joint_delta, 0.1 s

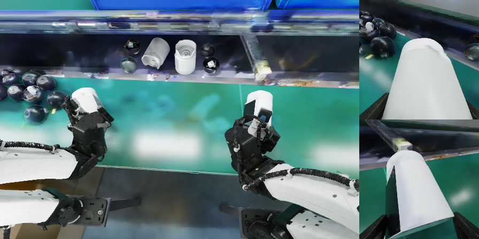R joints 36 85 16 28 58 28, 298 -269 78, 82 -45 -34, -43 -89 14, 85. L joints -22 91 12 49 -50 -30, 317 322 75, 80 51 -31, 56 -82 10, 81. Camera 62 -37 601, 42 5 -91, 6 -100 -3

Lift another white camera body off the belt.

R502490533398505497461 L505547487569512481459
